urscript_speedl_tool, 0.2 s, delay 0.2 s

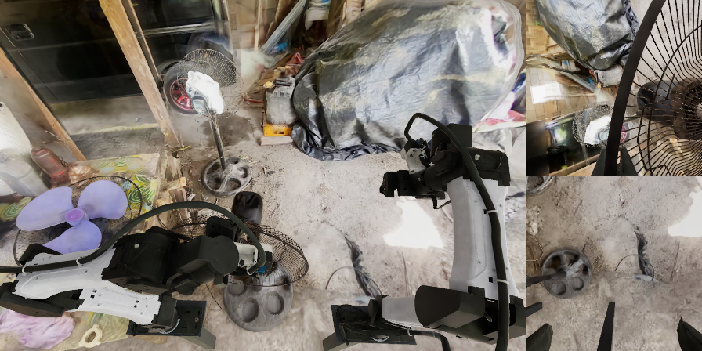R 369 512 389, 1 89 46, 100 2 -5, 92. L -64 473 271, 42 44 80, -18 90 -40, 8. Camera 812, -2 75 66, 100 2 0

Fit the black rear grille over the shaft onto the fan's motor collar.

speedl(in_tool([0.000, 0.000, 0.000, 0.00, 0.00, 0.00]), a=5) # right
rq_move(0) # right
speedl(in_tool([-0.005, -0.007, 0.021, 0.00, -0.04, -0.01]), a=5) # left
rq_move(255) # left
